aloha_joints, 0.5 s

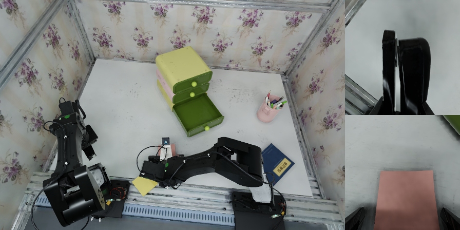R joints 84 119 66 -23 43 69, 158 72 13, 71 11 -70, 15 -99 0, 96. L joints 29 55 38 -58 -4 -15, 151 402 93, 18 18 -97, 70 -71 -1, 40. Camera -196 28 875, 56 3 -83, 9 -100 2
[0.509, 0.966, 0.658, -1.015, -0.074, -0.268, 0.41, 1.459, 2.071, 1.151, -0.397, 0.753, 1.205, 1.00]

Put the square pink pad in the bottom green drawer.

[0.423, 0.970, 0.672, -1.030, -0.080, -0.299, 0.00, 1.457, 2.075, 1.150, -0.406, 0.742, 1.205, 0.58]
